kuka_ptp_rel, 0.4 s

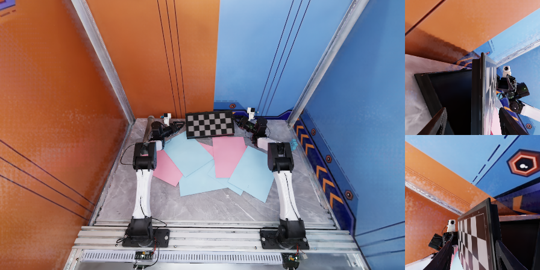R joints 3 157 115 48 -49 62, 663 -144 121, 62 78 7, 46 -29 -84, 50. L joints 3 158 111 49 58 -59, 643 197 75, 58 -82 0, -44 -31 84, 60. Camera -140 54 873, 65 1 -76, 1 -100 0

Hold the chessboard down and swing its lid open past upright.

R: PTP_REL {A1 -0.11, A2 -0.16, A3 0.11, A4 -0.40, A5 -0.09, A6 0.08}
R: GRIP(50.2)
